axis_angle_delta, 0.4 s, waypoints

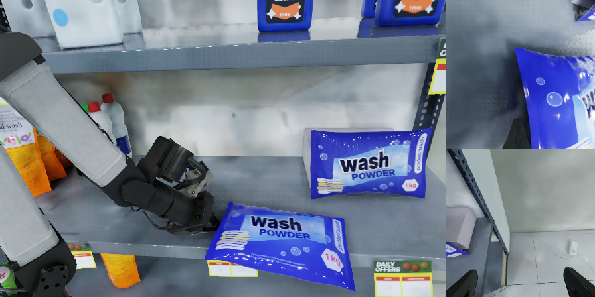R 271 -597 318, 84 -2 -54, -3 -100 -1, 92. L 227 96 21, 40 -56 -72, -27 -83 50, 0. Camera -242 -2 440, 88 14 -45, 13 -99 -6

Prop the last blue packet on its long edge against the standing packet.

right position: 0.0 0.0 0.0; rotation: -0.51 -0.86 0.08 0.1
left position: 0.1 -4.5 0.7; rotation: -0.80 0.20 0.56 3.3
